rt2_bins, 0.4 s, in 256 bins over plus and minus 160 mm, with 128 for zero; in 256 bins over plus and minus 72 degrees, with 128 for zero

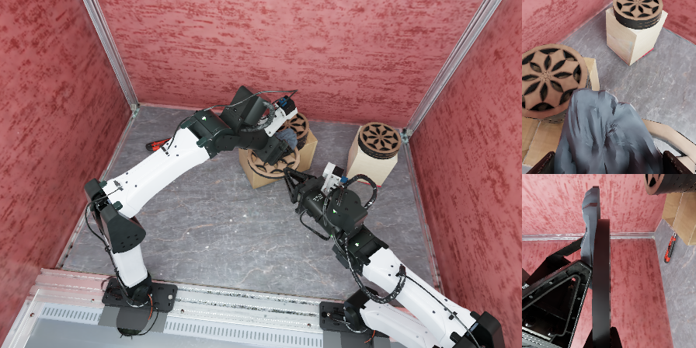R 263 -74 300, 75 66 -3, -3 -1 -100, 9. L 344 -45 320, 49 -58 -65, -76 -65 0, 74. Camera -159 -31 904, 56 3 -83, 10 -99 3

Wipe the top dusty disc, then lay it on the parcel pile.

0 127 128 128 127 127 129 255 96 163 127 128 128 128 169
